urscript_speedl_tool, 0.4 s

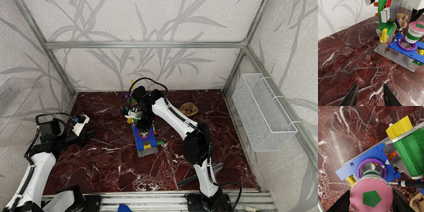R -81 713 449, -25 97 8, 26 -1 97, 63. L -328 691 405, 55 50 66, 77 -1 -64, 38. Camera 892, 0 78 63, 100 0 0

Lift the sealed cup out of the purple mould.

speedl(in_tool([-0.097, 0.065, -0.019, -0.05, 0.00, 0.18]), a=5) # right
rq_move(99) # right
speedl(in_tool([0.000, 0.000, 0.000, 0.00, 0.00, 0.00]), a=5) # left
rq_move(151) # left
